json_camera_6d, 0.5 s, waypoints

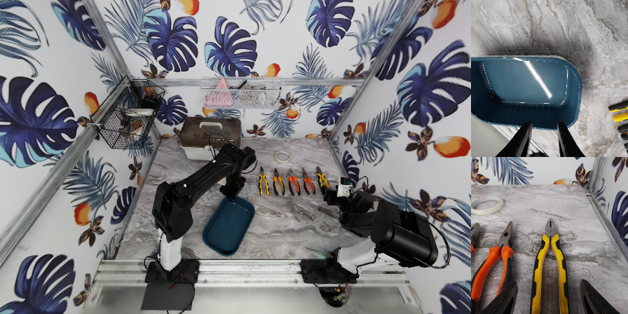R 477 154 830, -2 -47 88, 100 -1 1, 64. L -14 167 702, -5 71 70, 50 -59 63, 26. Camera 802, 0 -62 -78
{"right": {"position": [0.477, 0.154, 0.830], "rotation": [0.000, -0.883, -0.469, 1.000, -0.008, 0.015], "gripper": 0.064}, "left": {"position": [-0.014, 0.167, 0.702], "rotation": [-0.862, -0.389, 0.327, 0.505, -0.587, 0.633], "gripper": 0.026}}

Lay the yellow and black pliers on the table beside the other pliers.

{"done": true}
